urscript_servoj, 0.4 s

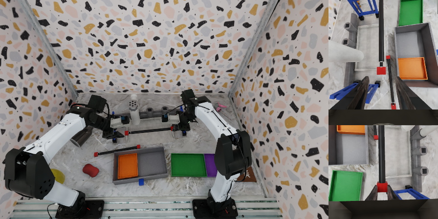R joints 17 102 88 -63 -25 -78, 343 -125 162, 8 47 -88, 99 10 14, 22. L joints -14 89 73 -53 30 68, 310 137 184, 18 -56 -81, -98 -9 -16, 52. Camera -128 -58 873, 64 -2 -77, -1 -100 1
servoj([0.2933, 1.7874, 1.5392, -1.0953, -0.4397, -1.3605]) # right
rq_move(195) # right
servoj([-0.2463, 1.5450, 1.2683, -0.9322, 0.5241, 1.1794]) # left
rq_move(110) # left

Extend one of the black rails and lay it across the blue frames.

rq_move(255) # right
servoj([-0.2730, 1.5854, 1.2045, -0.8183, 0.4955, 1.1249]) # left
rq_move(111) # left
